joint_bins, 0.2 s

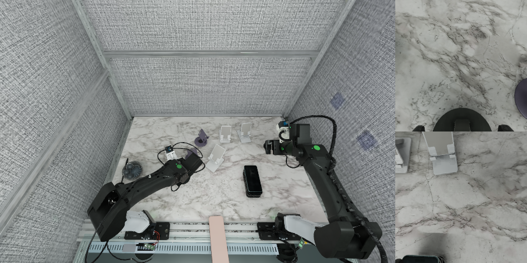R joints -1 68 66 -48 -3 -2, 324 -303 224, 65 2 -76, 3 -100 0, 98. L joints -46 78 52 -48 -47 -68, 272 201 136, 66 38 -65, 49 -87 -2, 56. Camera -127 67 876, 64 1 -77, 0 -100 -1

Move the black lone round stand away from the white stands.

129 128 128 128 129 128 254 127 128 128 130 128 127 41
